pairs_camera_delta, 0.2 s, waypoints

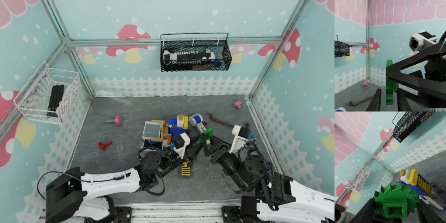R 146 92 600, -49 -64 59, 61 23 76, 62. L 122 104 612, 83 -56 8, 50 65 -58, 26. Camera 892, 0 -63 -77

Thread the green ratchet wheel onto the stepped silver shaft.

R: position x=+0 y=+0 z=+0 grip=-42 | L: grip=-3
